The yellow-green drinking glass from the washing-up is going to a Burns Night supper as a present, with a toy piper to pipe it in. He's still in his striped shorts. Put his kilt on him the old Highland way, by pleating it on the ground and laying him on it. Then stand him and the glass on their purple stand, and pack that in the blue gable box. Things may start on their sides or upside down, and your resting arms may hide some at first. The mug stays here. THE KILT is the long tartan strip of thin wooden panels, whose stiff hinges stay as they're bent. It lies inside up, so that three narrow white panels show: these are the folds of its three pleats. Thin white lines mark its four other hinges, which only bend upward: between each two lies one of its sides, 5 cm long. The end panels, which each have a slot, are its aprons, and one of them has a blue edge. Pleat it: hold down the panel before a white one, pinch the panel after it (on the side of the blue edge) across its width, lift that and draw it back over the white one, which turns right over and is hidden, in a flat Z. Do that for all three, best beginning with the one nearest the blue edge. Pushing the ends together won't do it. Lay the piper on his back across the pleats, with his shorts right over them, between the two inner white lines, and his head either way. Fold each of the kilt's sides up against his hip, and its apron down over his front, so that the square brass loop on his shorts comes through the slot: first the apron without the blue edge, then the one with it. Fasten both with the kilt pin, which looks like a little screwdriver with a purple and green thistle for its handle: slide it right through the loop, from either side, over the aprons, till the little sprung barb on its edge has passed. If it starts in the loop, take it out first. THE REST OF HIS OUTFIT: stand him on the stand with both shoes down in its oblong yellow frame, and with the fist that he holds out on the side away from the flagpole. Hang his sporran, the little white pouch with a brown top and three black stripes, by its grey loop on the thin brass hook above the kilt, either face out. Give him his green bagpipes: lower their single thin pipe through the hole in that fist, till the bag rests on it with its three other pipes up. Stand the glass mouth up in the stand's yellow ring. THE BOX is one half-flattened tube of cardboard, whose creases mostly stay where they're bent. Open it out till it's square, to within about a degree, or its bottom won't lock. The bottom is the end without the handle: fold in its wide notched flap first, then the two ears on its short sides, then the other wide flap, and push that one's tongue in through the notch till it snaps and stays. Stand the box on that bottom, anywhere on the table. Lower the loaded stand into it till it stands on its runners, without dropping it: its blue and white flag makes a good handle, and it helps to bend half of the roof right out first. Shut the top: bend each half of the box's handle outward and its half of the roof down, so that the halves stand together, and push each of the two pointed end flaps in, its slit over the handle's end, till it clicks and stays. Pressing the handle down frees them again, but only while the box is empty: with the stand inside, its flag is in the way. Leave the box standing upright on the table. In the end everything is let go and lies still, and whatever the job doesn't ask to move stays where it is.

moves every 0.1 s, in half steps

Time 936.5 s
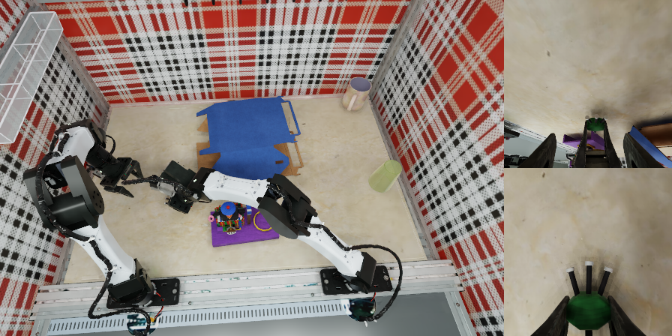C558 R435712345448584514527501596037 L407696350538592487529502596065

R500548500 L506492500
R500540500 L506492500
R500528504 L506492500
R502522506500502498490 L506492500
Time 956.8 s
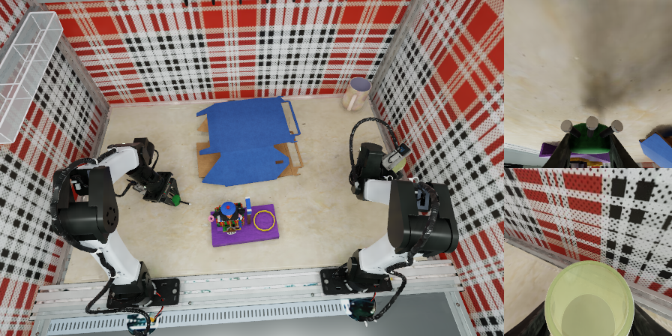C558 R617687371579536550552506415066 L435707345539592490527499596037

R480456507495498524490 L513444491518522497490
R472492496480496531490 L517468483526530496490
R468506496476494535490 L517478483532538496490
R464506494478494537490 L515482487536540496490
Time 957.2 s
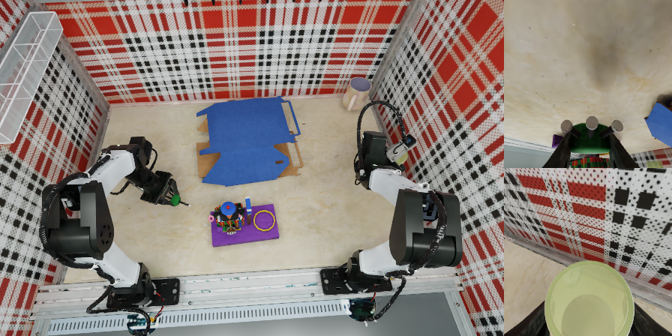C558 R615683372574547547550507414066 L437701341539592495538488592037

R462510492476494539490 L514476501542542497490
R461514490474494538490 L516476503544544497490
R465512488475496541490 L516474503544544497490
R469512484475500541490 L516476503544544497490
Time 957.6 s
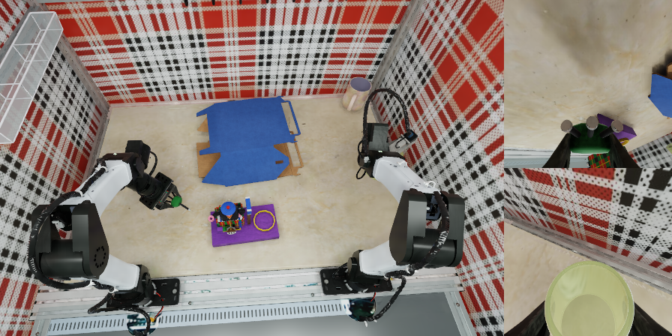C558 R611683372565563543550507414066 L439697339541591505554472580037

R467518482475500541490 L516474503546544497490
R465520482473498540490 L518474505546546497490
R465522480473498540490 L520472505546546497490
R465518482475498541490 L520472507548546497490
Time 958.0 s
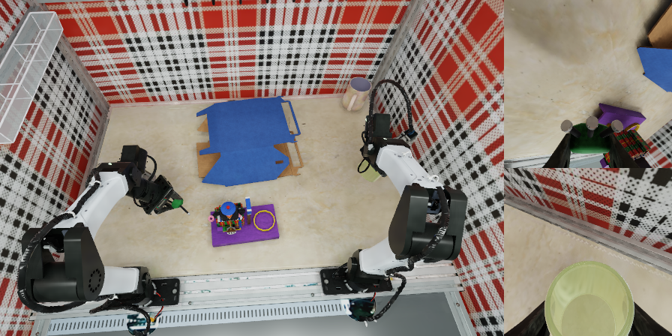C558 R607684372554576536549506413066 L441694336544589513566458562037

R465516482475498541490 L514474507548544497490
R465516482475498541490 L511472509548542497490
R463516482475498541490 L511470511548542497490
R461516480475498541490 L513468509550542497490
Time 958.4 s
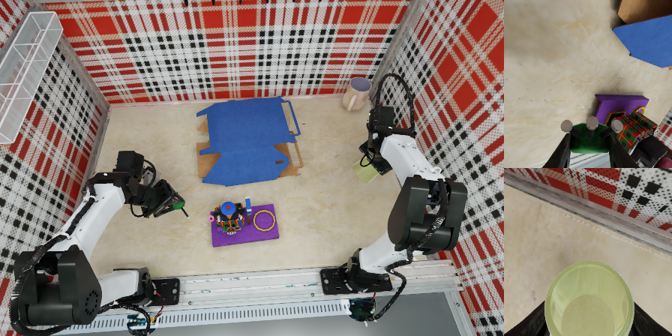C558 R604686372541586529548506413066 L444690334549585520575447539037

R459516479475498543490 L513468509550542497490
R459516479475498543490 L513468509552542497490
R459516479475496543490 L513466511552544497490
R457516477473492540490 L513466511552544497490
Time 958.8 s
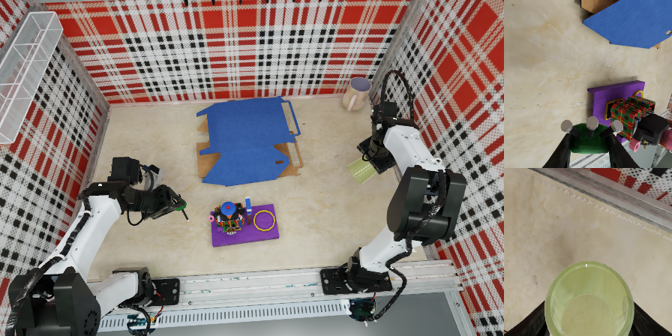C558 R600688372527594521548506412066 L446687331555579526579440513037

R457516475473494540490 L515464511552544497490
R457516475475494543490 L515464509552544497490
R459516475475494543490 L516466499548544497490
R459516475475494543490 L517470491544544497490
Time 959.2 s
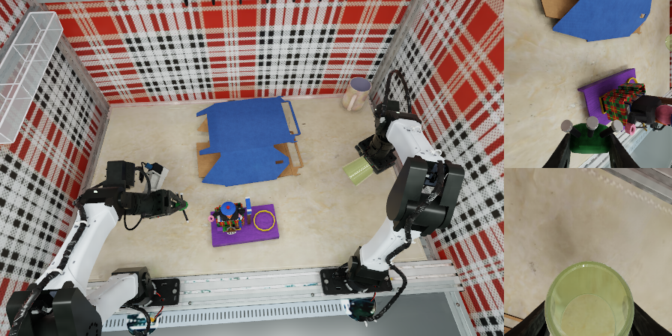C558 R597692371512599512548505412066 L448683330562573529578439487037

R457516475475494543490 L519470489544544495490
R453518475475496545490 L519470491544544495490
R454518473475496545490 L518466495548544495490
R454518473475496545490 L518464495551544493490
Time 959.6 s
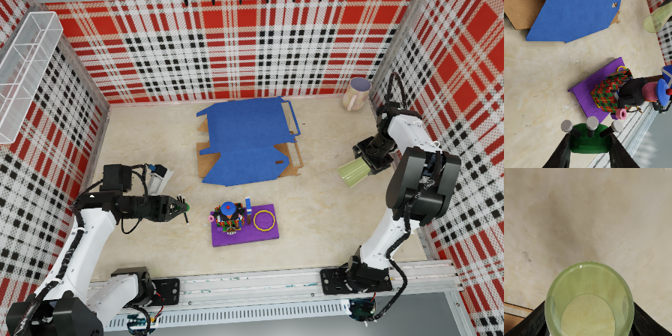C558 R593696371496600504547505412066 L450679327569567528572442462037

R456518473475496547490 L518460497551544493490
R456518473475496547490 L518458497553544493490
R456516473475496547490 L518454503553544493490
R454516471475496547490 L518446507555544493490
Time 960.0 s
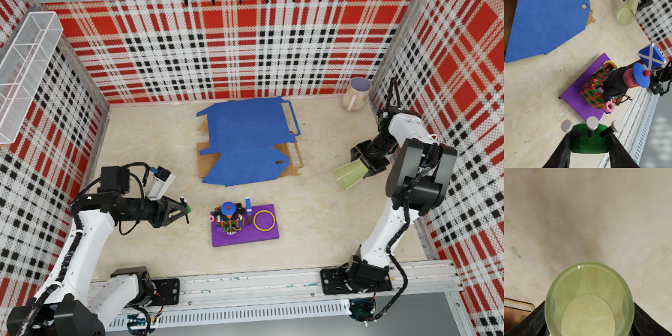C558 R591702371482598495547505412066 L453676324576560526561450439037

R454512471475498547490 L518444507557544493490
R454512471475498549490 L518444507557544493490
R460516473481498541490 L516448503555542491490
R463522476486498533490 L516450501555542491490
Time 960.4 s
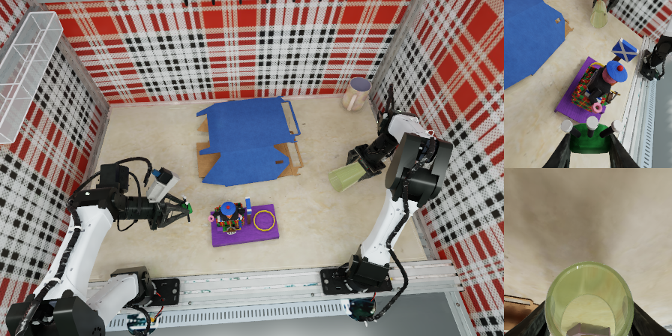C558 R588706370468594489547506412066 L455671323582553522545463419037

R469520478490500525490 L518450497555544491490
R473524478489500519490 L522448495555546491490
R477522477489500517490 L522452495555546489490
R481518477489498513490 L522456495553544489490
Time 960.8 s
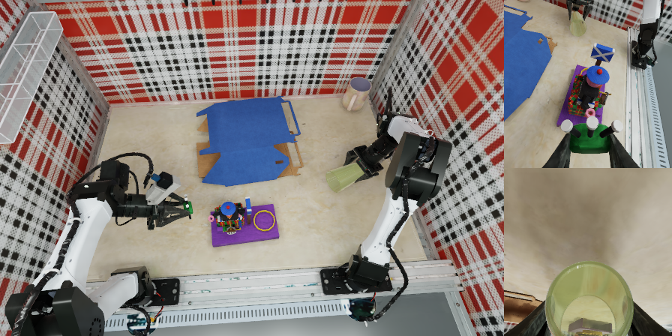C558 R586708370463592489546509412066 L457667321586548515527480406037

R475514458479498515490 L524468496549538489490
R469512444471498516490 L524476497543530491490
R466512436467498516490 L522482501537522492490
R472512438469500514490 L522492507524512494490
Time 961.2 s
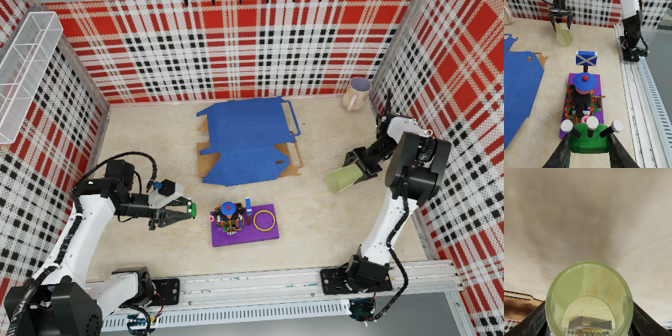C558 R585709369460591487546507412066 L460666319589545510513495401037

R475508444471500512490 L519500513518506497490
R479504453475500510490 L517506515512502497490
R481504457477498511490 L513506519508498499490
R481502459477498511490 L511508521504498500490
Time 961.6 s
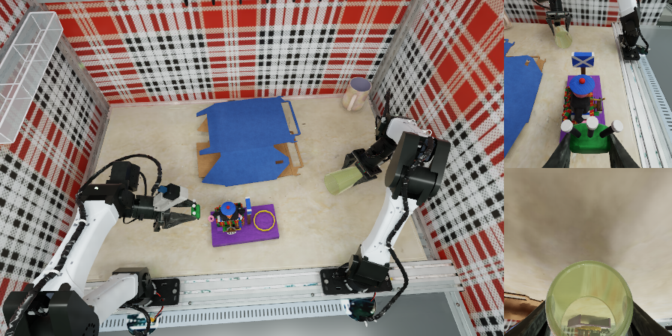C558 R585709368460590485546506411066 L463668319589545509511498401037

R481502459477498511490 L507504518
R483502459479500511490 L503502518506498500490
R482502461479500509490 L501496516506498498490
R482502463481500509490 L503488514506500494490
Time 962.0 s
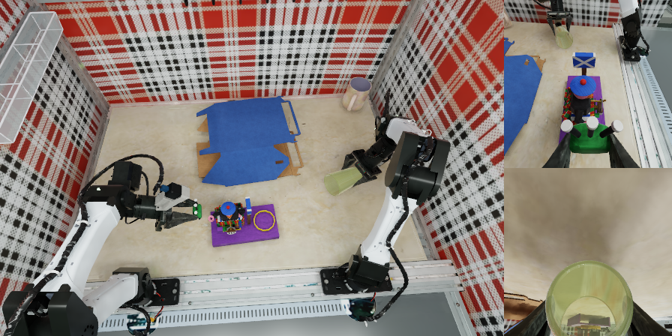C558 R584709367459590484546505411066 L463668319589545509512496401037

R482502463481498509490 L503486512508502495490
R482502463481498509490 L503486512508502495490
R482502463481498509490 L503486512508502495490
R482502463481500509490 L503486512508502495490
R482502463481500509490 L503486514508502495490
R482502463481500509490 L503486514508502495490
R482502463481498509490 L503486514508502495490
R482502463481498509490 L503486514508502495490
R484500465481498509490 L503486514508502495490
R484500465481500509490 L503486512508502495490
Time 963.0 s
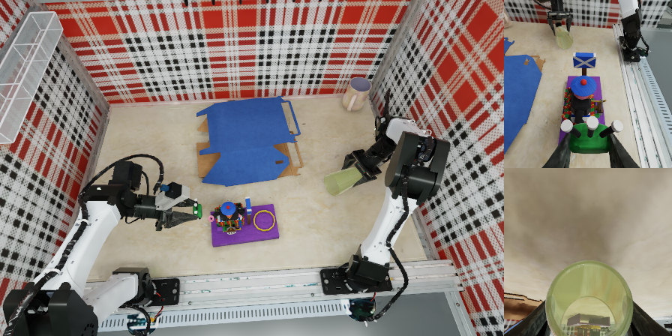C558 R584709367459590484546505411066 L464668320589544509512496401037

R484500465481500509490 L501486510508502497490
R484500465481500509490 L501486508508502497490
R484500465481500509490 L502488506506500498490
R484500465481500509490 L502490506
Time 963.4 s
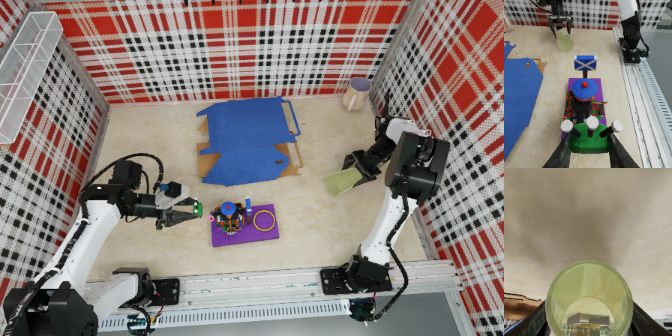C558 R584709366459589482546504411066 L464668320590543509512497401037

R486500469483500509490 L502492506
R488500475488498507490 L500492506
R491500483492498505490 L500492504
R493500488494498504490 L500492504
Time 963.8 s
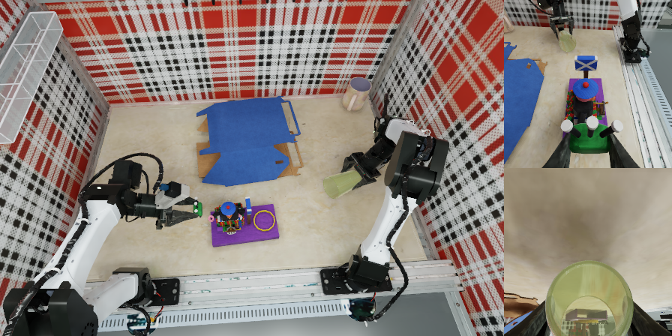C558 R583709364457588479546501411066 L464668320590543510512498401037

R495500490 L500492504
R495500490 L500492504
R495500492 L502492504
R495500492 L502492502
R495500492 L500492504
R495500492 L500492504
R495500492 L500492504
R494500494 L502492502
R496500496 L500492502
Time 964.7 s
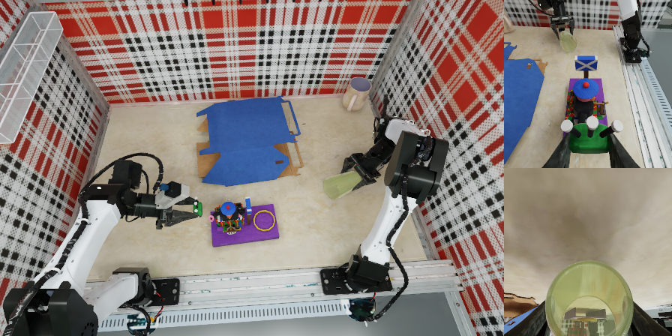C558 R583709363457587477546499411066 L464668320590543510512498401037

R498502496 L500492504
L500492504
L502492502
R498502498500500500529 L502492502
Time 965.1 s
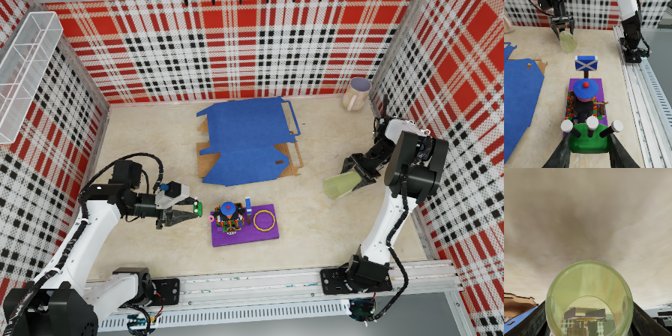C558 R583709362457587476547499412070 L464668320590543510512498401037

R498502498500500500529 L500492504
R500498502500500500519 L500492504
R501490510 L500492504
R501486514508502499500 L500492502
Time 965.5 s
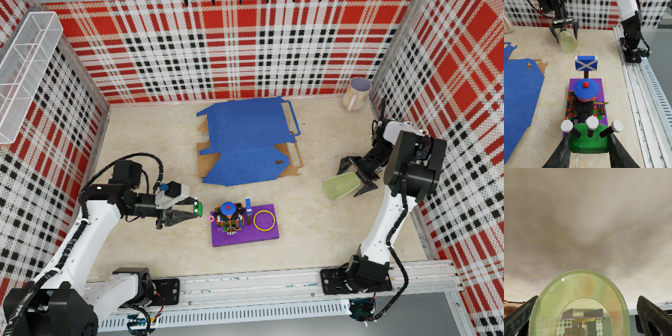C558 R582711361456586473547496412094 L464668321590543510512498401037

R501484514508502499500 L500492502
R503484514508502499500 L500492502
R503486514508502500500 L502492502
R501488512515502485500 L502492502
R499490512522500469500 L500492502
R499488514531500456500 L500492504
R504474532541502448500 L500492504
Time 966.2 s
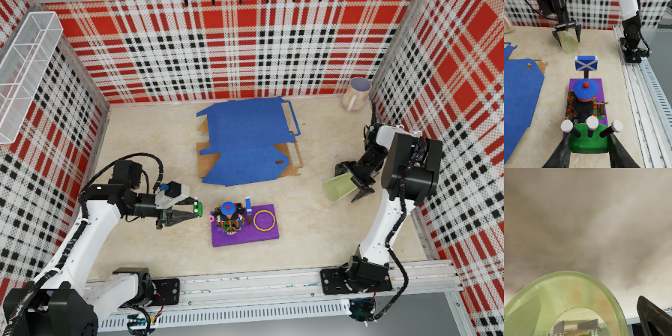C558 R579714356467590473550492414094 L464668321590543510512498401037

R511470541545506447500 L510496501
R515470545547508447500 L518498501504500496490
R515472545547508449500 L522504501504498498490
R515470547547508451500 L520514503500494502490
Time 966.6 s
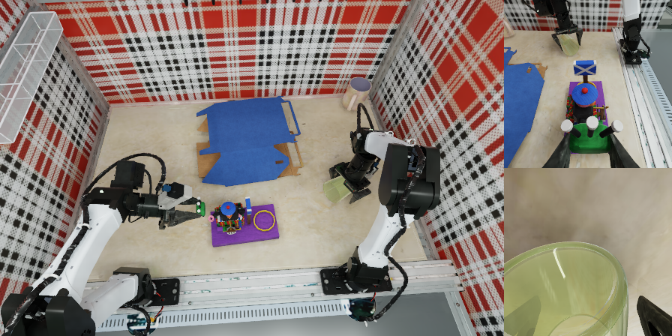C558 R578713355490598484551491414094 L466667320590541510511500401037

R513468549549508451500 L520514507498492502490
R513464549551510451500 L517516511500492502490
R511462549551510451500 L511518513500490504490
R511460551553510453500 L507522514502490504490
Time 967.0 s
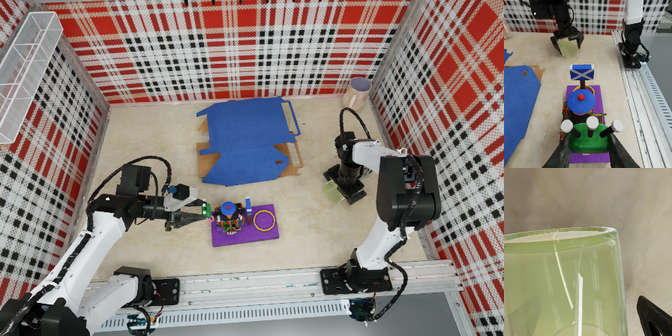C558 R577713354513599496551489415094 L470668320591540510511499401037

R511460551553510453500 L501518514502492504490
R511462549553510453500 L499514512502492506490
R509464545553510453500 L497506510502494504490
R507466543553510455500 L498504506500496502490
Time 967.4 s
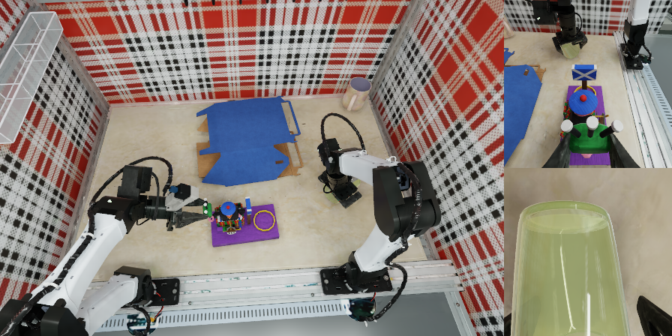C558 R576714353538592510552488415094 L470669320591539511512498401037

R507468541551510457500 L498504506
R507464545553510457500 L498504506
R507466545546510469500 L498504506
R506468540546510467500 L498504506
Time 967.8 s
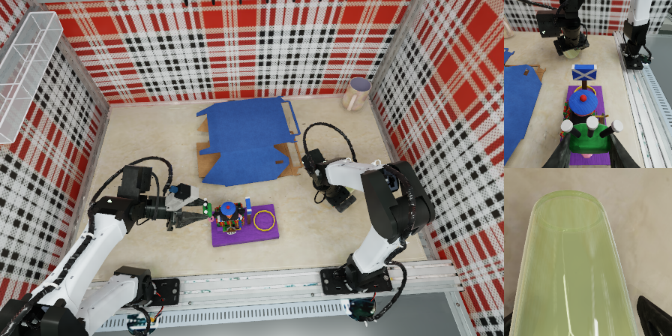C558 R576713354553583520551489415094 L470669320591539511512498401037

R504466538548510465500 L498504506
R502468534542508473500 L498504506
R502472530533508486500 L498504506
R502472526524508499500 L498504504
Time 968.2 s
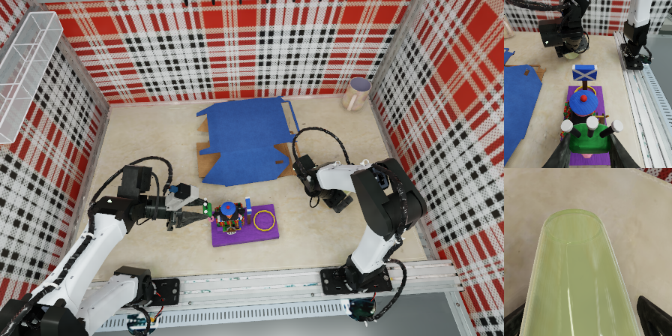C558 R576712355563572528550490414094 L470669320591539511513498401037

R498470526518506505500 L498504504
R496470526518504505500 L498504504
R494470528518504505500 L498504504
R494470528518504505500 L498504502
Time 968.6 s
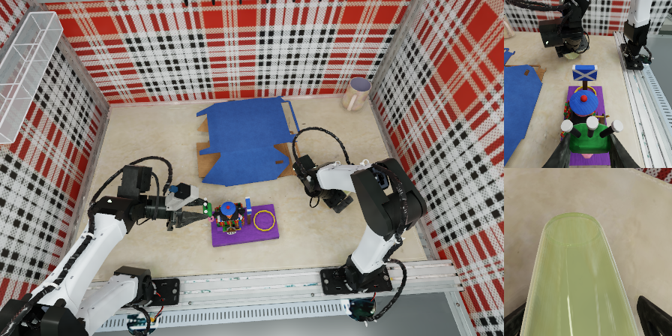C558 R576712355563572528549490414094 L470668320591539511513498401037

R494470528518504505500 L500504502
R494470530520504505500 L500504502
R494470530520504505500 L498504502
R494470530520504505500 L498506504
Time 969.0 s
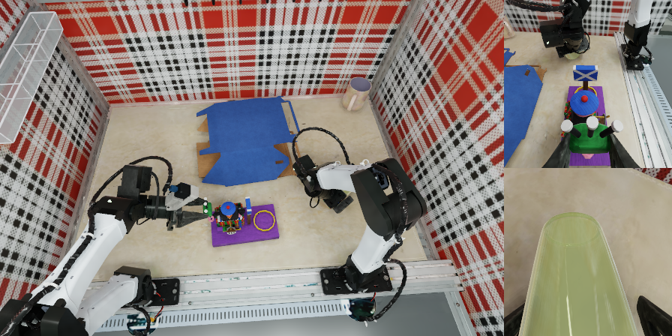C558 R576712355564572528549490414094 L470668321591539511513498401037

R494470530520504505500 L498506502
R494470530520504505500 L498506502
R494470530520504505500 L498506502
R494470530520504505500 L498506502
R494474528518504505500 L498506502
R499482520512504503500 L498506502
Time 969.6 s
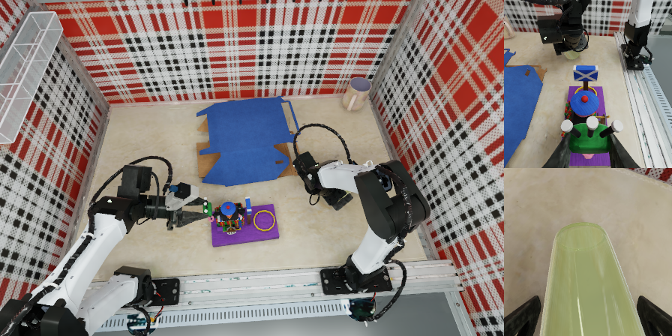C558 R575709357562572531548496413094 L470668321591539511513498401037

R501492510506502500500 L498506502
R502496506 L498506502
R502496504 L498506502
R502496504 L498506500
R502496504 L498506500
R502496504 L498506500
R502496504 L498506500
R502496504 L498506500
R502498504 L498504500
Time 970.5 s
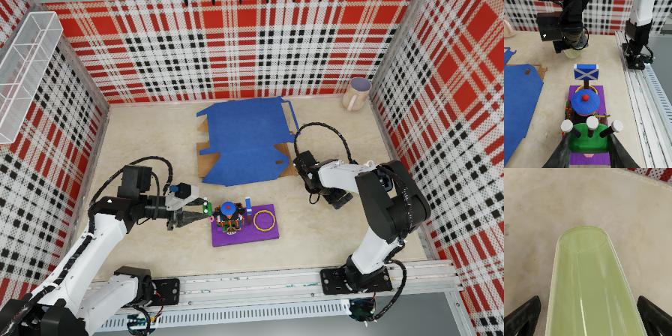C558 R575708358562572531548497412094 L470669321591540512513498401037

R502498504
hold
hold
hold
R492502498502490502500 L500506500502504498490
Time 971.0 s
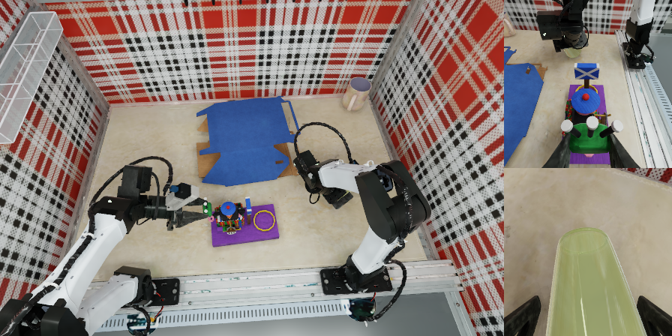C558 R575708358562571532548498412094 L470669321591540512514499401037

R486506493502482504500 L502512502504506496490
R487508489500482502500 L502512500504506496490
R487512485496480500500 L502512500504504496490
R485514487494476500500 L502508500504504494490
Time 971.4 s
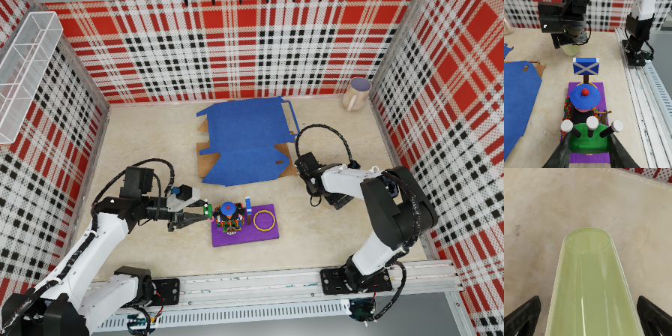C558 R575707358559571538553501415094 L470672321591541511513499401037

R489512485494480500500 L502510502504504494490
R491510489494484502500 L502510500504504494490
R490512493494488502492 L502506500502504494490
R491516491494492502492 L502500500502504496490
